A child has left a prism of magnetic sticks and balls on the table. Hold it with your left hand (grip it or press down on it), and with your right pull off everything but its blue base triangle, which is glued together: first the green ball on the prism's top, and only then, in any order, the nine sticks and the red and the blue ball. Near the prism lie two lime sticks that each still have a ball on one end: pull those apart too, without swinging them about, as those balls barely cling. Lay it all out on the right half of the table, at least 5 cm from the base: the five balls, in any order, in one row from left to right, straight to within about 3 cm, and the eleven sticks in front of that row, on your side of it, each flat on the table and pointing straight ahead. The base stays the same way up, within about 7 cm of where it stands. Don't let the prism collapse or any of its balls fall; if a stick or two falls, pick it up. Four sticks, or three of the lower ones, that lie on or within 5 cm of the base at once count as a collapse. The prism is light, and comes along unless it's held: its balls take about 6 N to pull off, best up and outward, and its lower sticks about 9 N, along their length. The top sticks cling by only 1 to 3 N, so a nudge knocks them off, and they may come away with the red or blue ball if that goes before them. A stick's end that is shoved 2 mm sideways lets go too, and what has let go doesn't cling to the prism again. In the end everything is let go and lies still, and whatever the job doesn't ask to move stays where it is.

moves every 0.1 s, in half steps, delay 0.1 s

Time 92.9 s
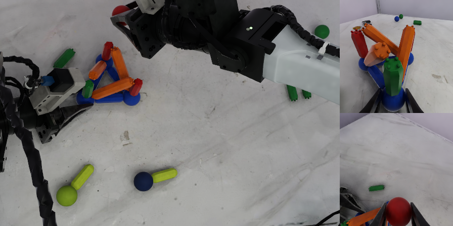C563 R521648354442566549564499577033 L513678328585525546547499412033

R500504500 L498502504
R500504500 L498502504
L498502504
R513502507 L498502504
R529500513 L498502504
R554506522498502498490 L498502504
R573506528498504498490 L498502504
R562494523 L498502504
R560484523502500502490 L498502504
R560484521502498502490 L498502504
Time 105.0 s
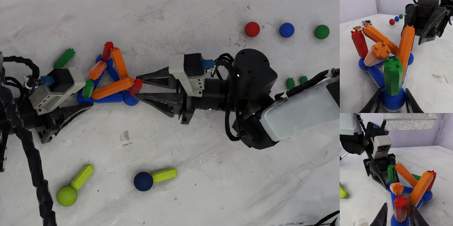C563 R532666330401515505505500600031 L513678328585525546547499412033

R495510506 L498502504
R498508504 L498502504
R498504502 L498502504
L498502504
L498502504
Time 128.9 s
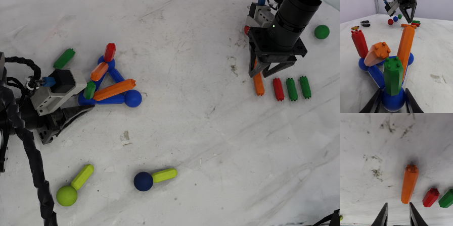C563 R595674348501597474599503516029 L513678327586525545546499411033

R414450531558474543500 L491502507
R412454535558472544500 L491502507
R410454536560472545500 L493502507
R407450538561472545500 L493502507
R403444538561472547500 L491502507
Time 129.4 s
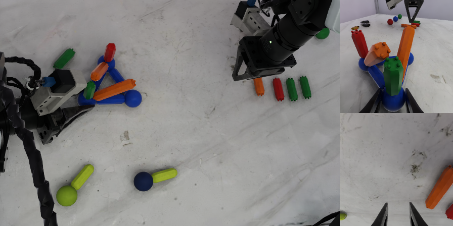C563 R584672345484599493593517532029 L513678327586525545546499411033

R401440542563472549500 L491502507
R401436542563472549500 L493502507
R399434539563472549500 L493502507
R397428541565472551500 L493502507
R395422541565470553500 L493502507
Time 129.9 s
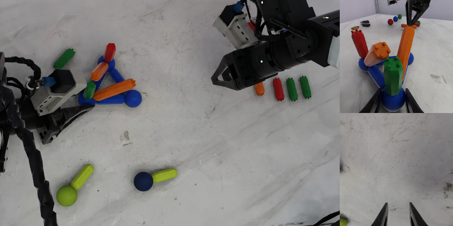C563 R572673343464593510582527550029 L513678327586525545546499411033

R395418541567470554500 L491502507
R395412541567470554500 L491502507
R393406539568470556500 L493502507
R393400537568472558500 L493502507
R394396535568472558500 L493502507
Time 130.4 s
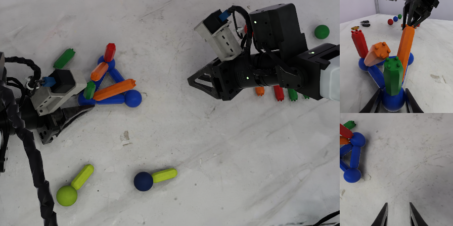C563 R560673342443579521567530568029 L513678327586525545546499411033

R392392532570470558500 L493502507
R392392532570470560500 L491502507
R394400527568470558500 L491502507
R399410521566470558500 L493502507
R402408517566470558500 L493502507
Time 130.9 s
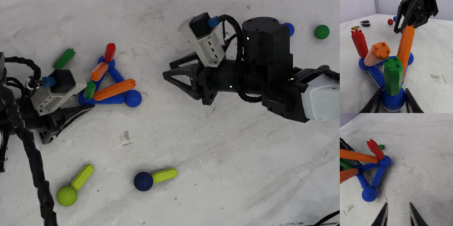C563 R546670343423557527548525584029 L513678327586525545546499411033

R421404520557478548500 L493502507
R428404518555478548500 L491502507
R434408517553480546500 L491502507
R436420513551480546500 L491502507
R447420510544484537500 L493502507
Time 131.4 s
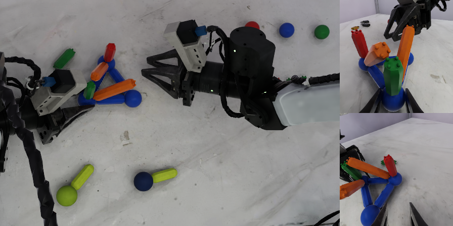C563 R536671343411538525534517593029 L513678327586525545546499411033

R454412515540488535500 L493502507
R458408518539492532500 L493502507
R460420520535492528500 L491502507
R462434514529494525500 L491502507
R462436514530494523500 L493502507
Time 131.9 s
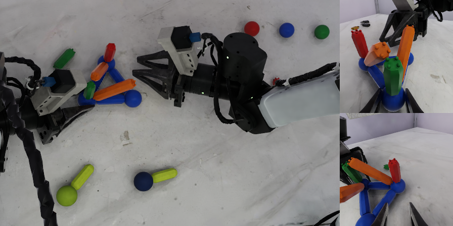C563 R532672344408530524528512595029 L513678327586525545546499411033

R462436514530494523500 L493502507
R464432514528496523500 L493502507
R468428515526496523500 L491502507
R472424513526496523500 L491502507
R474424513526496521500 L493502507
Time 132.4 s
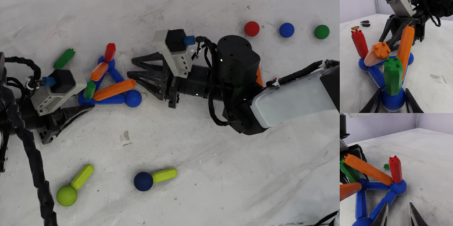C563 R530674344407528523527510596029 L513678327586525545546499411033

R475426511524498521500 L493502507
R477428512524498521500 L493502507
R479432512522498519500 L491502507
R487446509518498516500 L491502507
R493460507513500511500 L493502507
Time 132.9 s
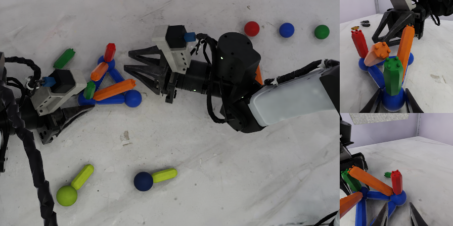C563 R528669345405522523525506597029 L513678327586525545546499411033

R496472502507500507500 L493502507
R498482502 L493502507
R500488500 L491502507
R500490502 L491502507
R500492502 L493502507
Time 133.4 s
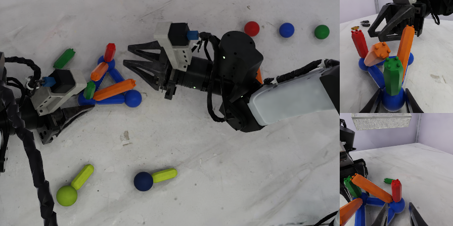C563 R527666345405518524525502597029 L513678327586525545546499411033

R500492500 L493502507
R500494502 L491502507
L491502507
L493502507
L493502507
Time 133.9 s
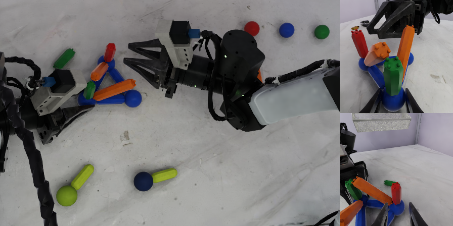C563 R527664346404517524525502597029 L513678327586525545546499411033

R500504500 L491502507
L491502507
L493502507
L493502507
L493502507
L491502507
L491502507
L493502507
L493502507
L491502507
L491502507
R490502501 L493502507
R480502502500498502500 L491502507
R474504503 L491502507
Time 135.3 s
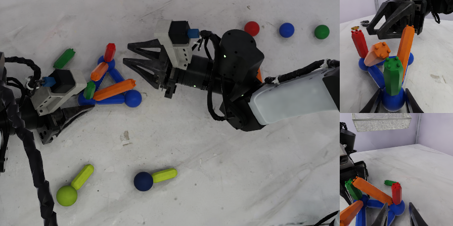C563 R526664345404517524524502597029 L513678327586525545546499411033

R474512503500498500500 L493502507
R483526504 L493502507
R488536503494500495500 L491502507
R487542505493500493500 L491502507
R487540505492500495500 L493502507
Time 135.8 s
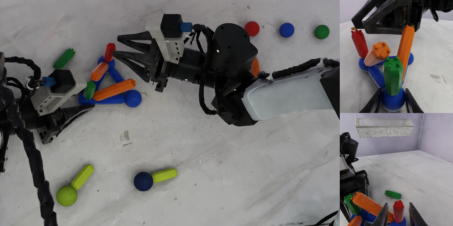C563 R521660346403513522522500597029 L513678327586525545546499411033

R487538505494500495500 L493502507
R488540503494502495500 L493502507
R494538501495502493500 L491502507
R496536502495502493500 L491502507
R502536502495502493500 L491502507
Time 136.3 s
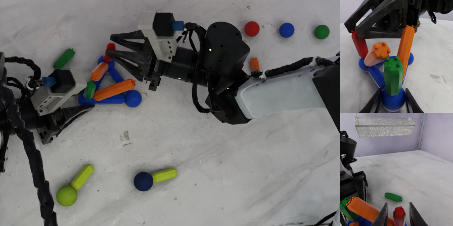C563 R518661346403513521522500598029 L513678327586525545546499411033

R502534504494502495500 L493502507
R502534502494502495500 L493502507
R502532502494502495500 L493502507
R502528502 L491502507
R502518500 L491502507
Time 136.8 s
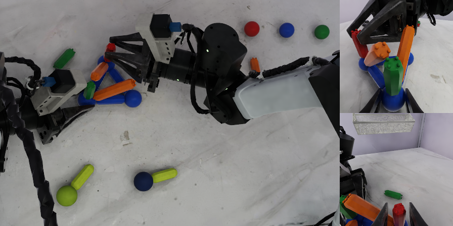C563 R518664347404515522522501597029 L513678327586525545546499411033

R502508500 L493502507
L493502507
L491502507
L491502507
R500500500500500500471 L493502507
R500500500500500500471 L493502507
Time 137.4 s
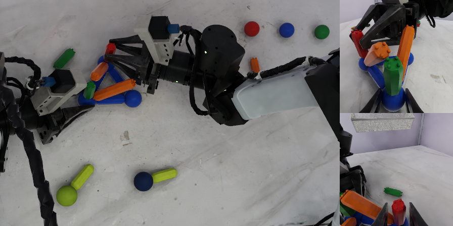C563 R518665347404516522523502597023 L513678327586525545546499411033

R500500500500500500485 L491502507
R500500500500500500485 L493502507
R500500500502500500485 L493502507
R506500499 L493502507
R510498499 L491502507
R516498498 L491502507
R522496498 L493502507
R527496495 L493502507
R533494496 L491502509
R537494496 L491502511500494502490
